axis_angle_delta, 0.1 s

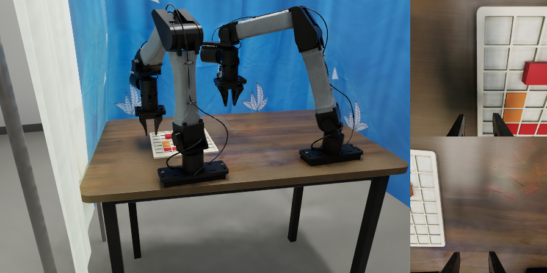R 253 31 138, 4 -5 -100, 1 -100 5, 31. L 265 318 50, 2 1 -100, -4 -100 -1, 31. Camera -798 414 482, 89 -24 -39, -27 -96 0

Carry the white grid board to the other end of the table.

right position: 0.0 6.0 -4.3; rotation: 0.38 0.74 -0.56 4.6; gripper: 3.0
left position: -0.7 -0.2 -1.2; rotation: -0.22 0.96 -0.17 2.8; gripper: 3.0
